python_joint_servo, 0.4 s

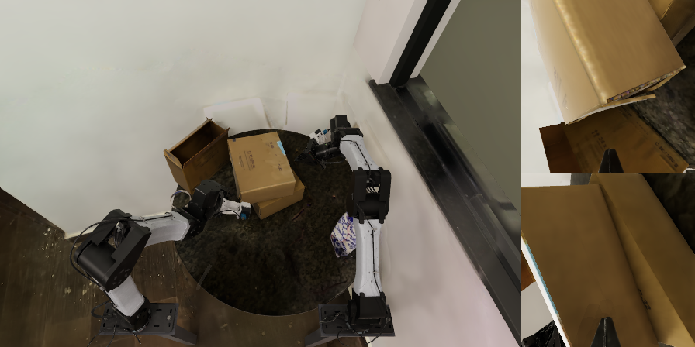R joints 1 147 126 -57 -49 24, 527 -168 174, 11 76 -64, -24 -60 -76, 0. L joints -34 100 43 23 -9 87, 385 80 197, 76 -34 -55, -48 28 -83, 0. Camera -116 -15 1114, 53 -2 -85, 0 -100 2
right.servo_j([0.025, 2.568, 2.200, -0.993, -0.860, 0.411])
right.gripper.move(0.000)
left.servo_j([-0.597, 1.744, 0.748, 0.398, -0.150, 1.525])
left.gripper.move(0.000)

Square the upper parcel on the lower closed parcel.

right.servo_j([0.027, 2.588, 2.205, -0.945, -0.830, 0.422])
left.servo_j([-0.596, 1.781, 0.761, 0.388, -0.146, 1.540])
